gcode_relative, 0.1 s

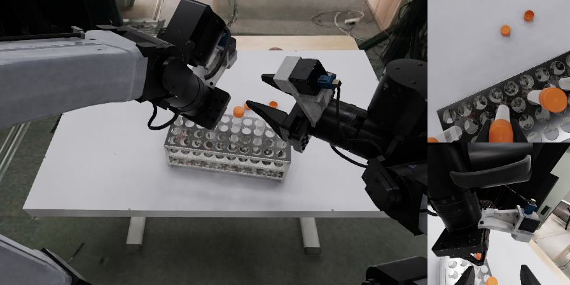R 267 -57 230, 58 81 -9, 76 -51 40, 44. L 323 22 128, 46 -27 -84, -55 -84 -3, 20. Camera -56 14 549, 59 0 -81, 0 -100 0

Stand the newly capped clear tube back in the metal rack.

T1 G91 G1 X0.0 Y0.0 Z0.0 A0.0 B0.0 C0.0 S44.5
T2 G91 G1 X0.0 Y0.0 Z0.0 A0.0 B0.0 C0.0 S9.8
